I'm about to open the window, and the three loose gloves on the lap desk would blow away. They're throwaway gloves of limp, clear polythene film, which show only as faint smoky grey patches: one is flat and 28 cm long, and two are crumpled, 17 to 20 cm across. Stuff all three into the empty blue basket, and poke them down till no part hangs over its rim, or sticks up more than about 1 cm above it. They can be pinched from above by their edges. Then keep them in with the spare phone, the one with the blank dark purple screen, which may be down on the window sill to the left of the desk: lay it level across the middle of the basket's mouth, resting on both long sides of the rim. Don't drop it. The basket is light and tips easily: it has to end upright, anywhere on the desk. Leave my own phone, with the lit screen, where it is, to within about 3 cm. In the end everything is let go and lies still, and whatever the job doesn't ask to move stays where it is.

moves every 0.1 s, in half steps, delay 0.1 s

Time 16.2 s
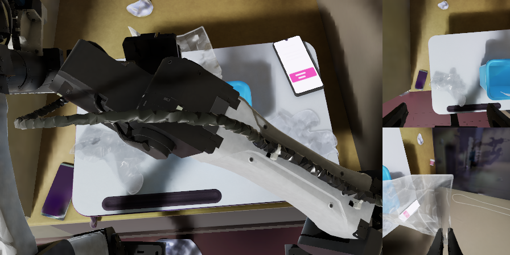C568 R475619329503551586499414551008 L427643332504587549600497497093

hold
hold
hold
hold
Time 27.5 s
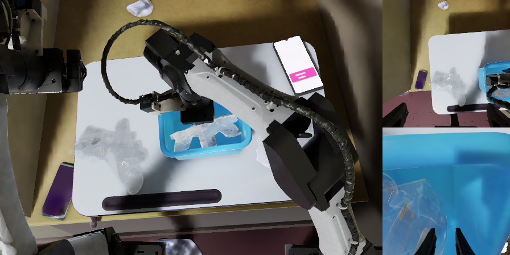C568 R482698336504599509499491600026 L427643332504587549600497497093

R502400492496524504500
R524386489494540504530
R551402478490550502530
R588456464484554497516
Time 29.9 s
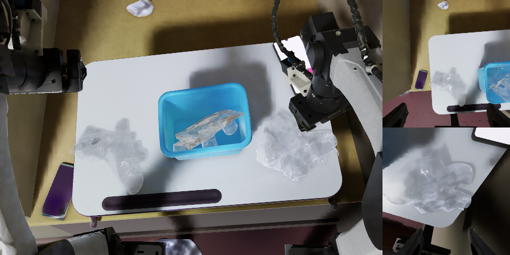C568 R542693327502600492589502545055 L427643332504587549600497497093

R534528502510524500500
R526520505512520499500
R522516507512518499500
R526520501510518500500
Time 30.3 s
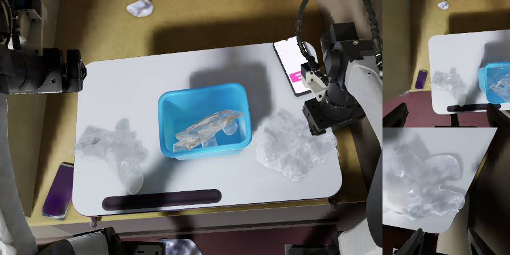C568 R549699326501600492594502533055 L427643332504587549600497497093

R524518499508518500500
R518514499508514500500
R514510499508512500500
R514510499508512500500
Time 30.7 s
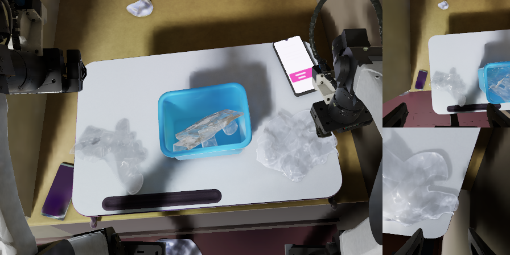C568 R553703326500600493597501526055 L427643332504587549600497497093

R514510499506512500500
R514510497506510498500
R510508498506510498500
R506508496504506498500
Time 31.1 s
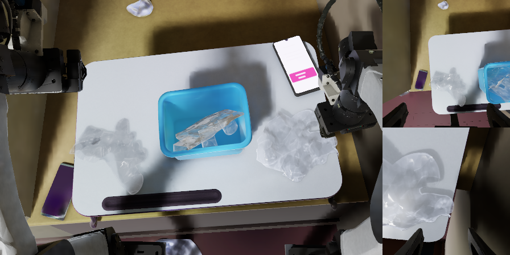C568 R555704326500600494598501522055 L427643332504587549600497497093

R504504496504506498500
R504502498
R504500496
R504500494
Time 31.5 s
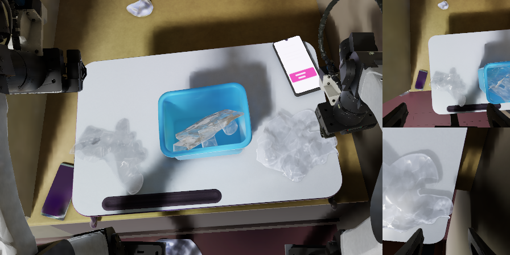C568 R555705326500600495598501520055 L427643332504587549600497497093

R502500494
R502500496
R502496500
R502496502
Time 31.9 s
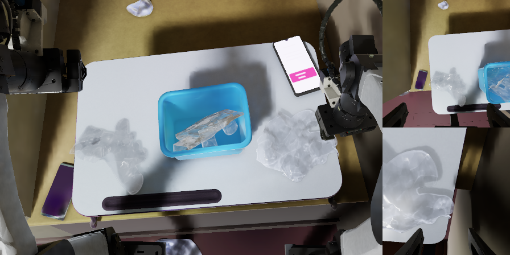C568 R555705325500600495598501519055 L427643332504587549600497497093

R502496502
hold
hold
hold
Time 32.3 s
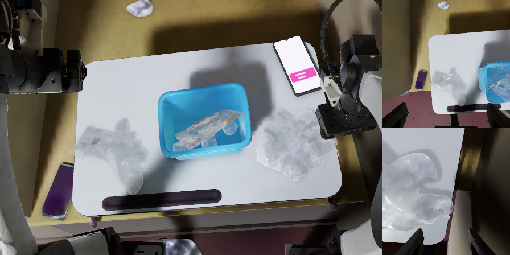C568 R555705326500600496598501518055 L427643332504587549600497497093

R504520500500498498500
R504536502
R506544504500496496500
R506542508
R504540510
